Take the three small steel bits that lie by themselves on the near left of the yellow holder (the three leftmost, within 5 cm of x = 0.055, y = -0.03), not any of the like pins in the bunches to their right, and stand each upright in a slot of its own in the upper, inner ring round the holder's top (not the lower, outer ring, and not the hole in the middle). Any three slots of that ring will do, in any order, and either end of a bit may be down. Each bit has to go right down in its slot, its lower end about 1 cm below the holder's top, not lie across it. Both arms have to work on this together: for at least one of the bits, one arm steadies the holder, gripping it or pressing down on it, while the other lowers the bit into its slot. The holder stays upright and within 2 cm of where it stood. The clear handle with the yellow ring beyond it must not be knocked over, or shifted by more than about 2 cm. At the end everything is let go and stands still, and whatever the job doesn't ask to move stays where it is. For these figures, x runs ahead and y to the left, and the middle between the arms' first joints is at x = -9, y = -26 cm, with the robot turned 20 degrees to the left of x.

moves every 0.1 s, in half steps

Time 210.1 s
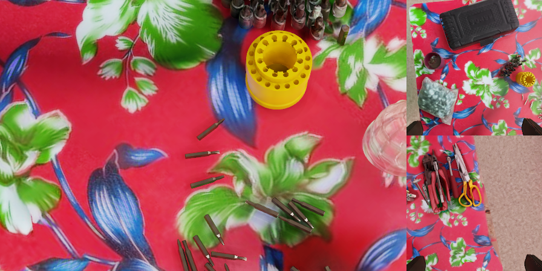C570 R588634230537589527558501419092 L483636373536590525560498420092

R482514519504492498500 L504514483503504497491
R463530537507484498500 L508528465504506495491
R447534550511478496500 L509530451506510492500
R440528555515476491500 L507522447510508488491
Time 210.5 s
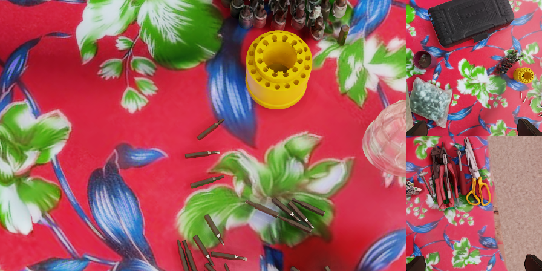C570 R582641235535588532565501424092 L485642367538589523556497417082

R439526556516476493500 L509522448510508488491
R439530556517476495500 L509524448509508489500
R441532557515478497494 L509528451509506489491
R439534556517478498494 L508528452509506489491
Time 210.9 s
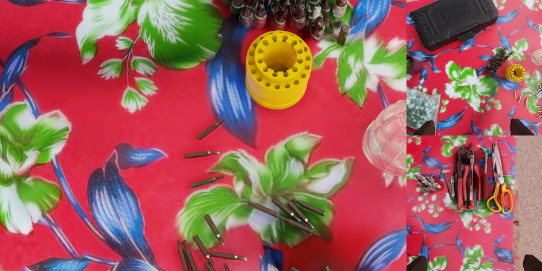C570 R573647244533584542576503435088 L487648358545586524550498413069

R440532555517478498500 L506528454509504489495
R442532553515478497500 L506526454509504489491
R440534555515478497500 L506528454509504489491
R440534552514478499500 L508528455509504489495
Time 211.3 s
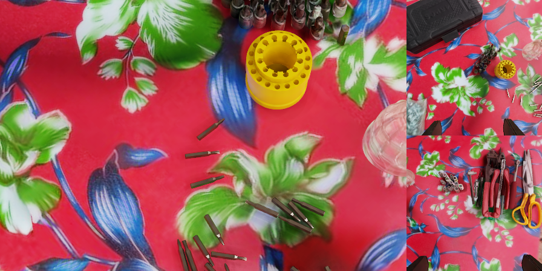C570 R563655254527580553585505448087 L489655349550583524543500410058

R443534549514480499500 L507528457509502489490
R444534550514480499500 L507530459509502489491
R445534548513480497500 L507528462507500488500
R445536548513480497495 L507528462507500488491
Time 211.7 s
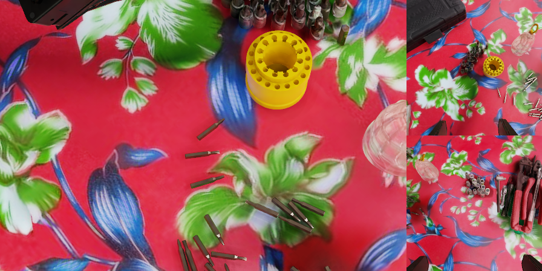C570 R553662263519576562592507462086 L490662340555580523537501407047

R448534548512482494495 L509528461507500488491
R448534545512482494500 L509528461509500489500
R449536547511482496500 L507528462509500489476
R449538547511482496500 L509528463509498486476
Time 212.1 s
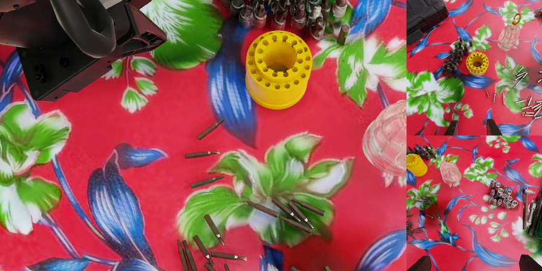C570 R544668272512570570597507476083 L492668330560577522530504405022

R449542547508482496500 L509526466509498486489
R449546547508480496495 L509526466509498486500
R449546547508480496495 L509526466507498485500
R448546545507480495500 L511528468507498485500
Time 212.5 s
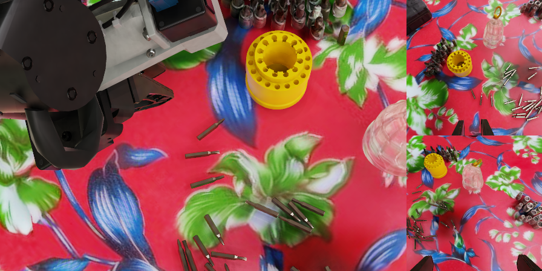C570 R535675281504565576599506489078 L493675322565573521525506403017

R447546547507478495500 L510536472506498487500
R447546547508478493500 L509544476507498488500
R448546545506476492500 L506552479508498491500
R448546545506476492500 L503562490505496494500
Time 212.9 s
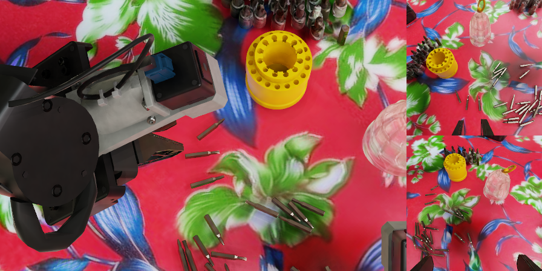C570 R526682290496561579600503502078 L495683316569569521522507403017

R450544549508476493500 L503568500504494495500
R452542546507478495500 L501568506503494497500
R463532529504482495500 L499550504
R473522530504494498500 L502534504500494497500
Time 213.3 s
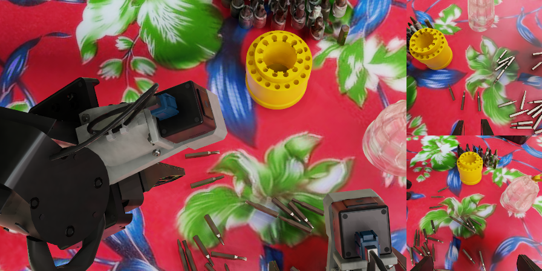C570 R521689297491558581599500511078 L495695316569569523524508403017

R480508535508502499500 L509522502497494495500
R485510537507508501500 L509520502494492495500
R494502536509512502500 L506518505495492496500
R500492536509512502500 L507514503495494496500
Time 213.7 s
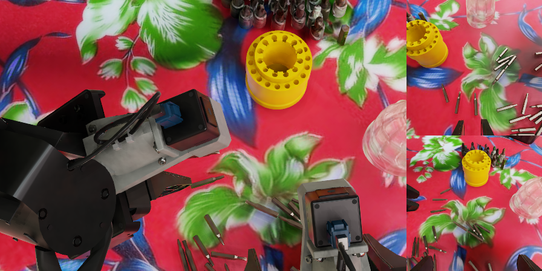C570 R518694300492558581599500510078 L496699316569568522526505404017

R501486537510512500500 L507510503495494496500
R500480538512510502500 L506510505494494498500
R499478540512510502500 L505510504494494498500
R499480540512510502500 L505510504494494498500
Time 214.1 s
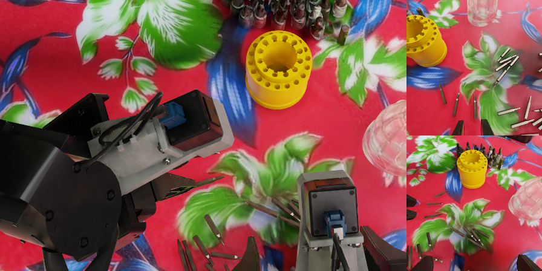C570 R518695303495557582600499506078 L496701316569568522527504404017

R497478536512510502500 L505510504494496498500
R499478530512508502500 L505504504496496499500
R500474526510506500500
R500476523509504502500 L504498501
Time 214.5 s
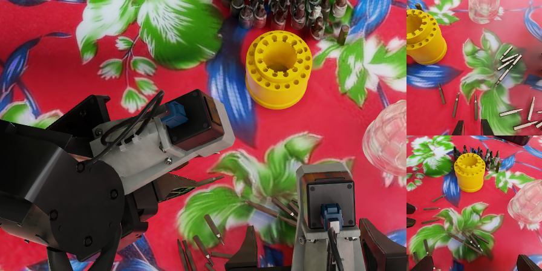C570 R518696304497555583600499504078 L497702316569569522528503404017

R498476522509504502500 L504496501
R497476523509502502500 L504496501
R497476523509502502500 L504496501
R497476523509502502500 L504496501
R497474523509502502500 L504496501
R497474523509502502500 L504496501
R497474523509502502500 L504496501
R497474523509502502500 L503496500
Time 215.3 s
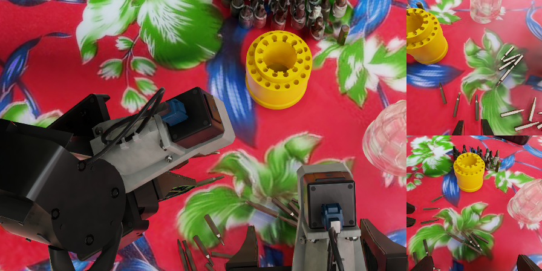C570 R518695304497555583600499504078 L497702317569569523529502404017

R497474523509502502500 L504496498
R497480516507502501500 L504496498
R498490509 L504496498
R499496504 L504496498
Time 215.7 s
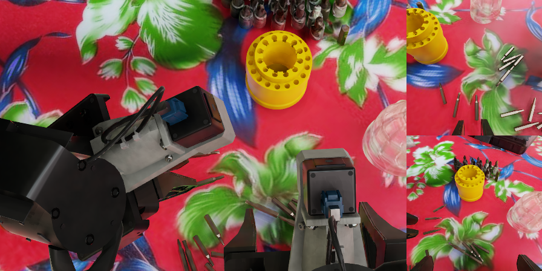C570 R518693306498553585600499503078 L497702317569569523529502404017

R500498503 L504496498
R500496503 L504496498
R500496503 L503496500
R499496504 L503496500
R499496504 L503496500
R500496503 L503496497
L501496498
L503496497
L503496497
R500498503 L507504498
L511510496
L508516499
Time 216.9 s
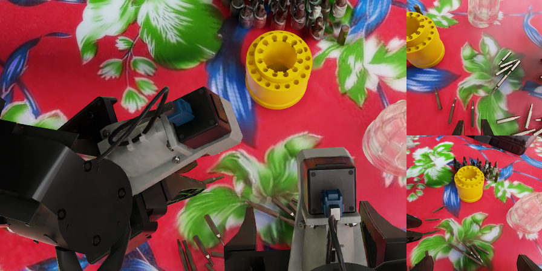C570 R518693307498552585600499503078 L499703316570568522530500405017

L504518501
L500520503
L497524503
L492526504505504504500
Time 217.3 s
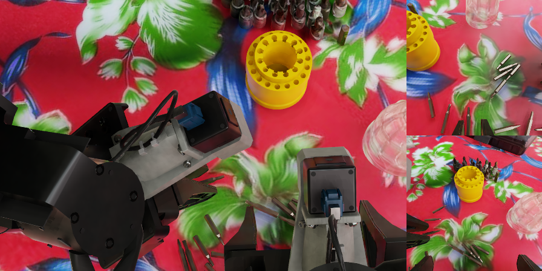C570 R518693307498552585600499503078 L500705316571567522531499405017

L489520504503504505500
L488514506503504505500
L492508504505504504500
L492508504505504504500
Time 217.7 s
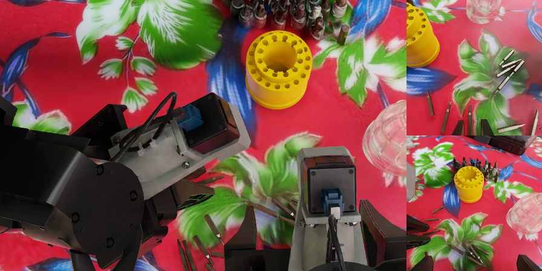C570 R518693307498552585600499503078 L500706316570568522530499405017

L493506502505504504500
L492506504505504504500
L492506504505504504500
L493506502505504504500
L493506502505504504500
L493506502505504504500
L493506502505504504500
L492506504506504502500
L493506502506504502500
L495506503
L496504502
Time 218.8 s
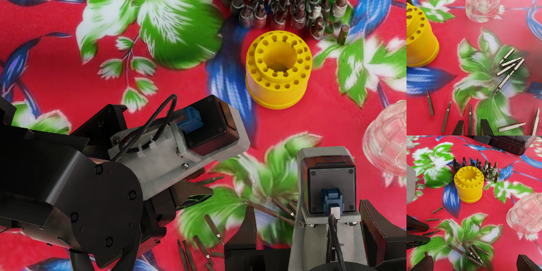C570 R518693307498552585600499503078 L500706316570568521530500404017

L495504503
L495506503
L495506503
L495508503
L495508503
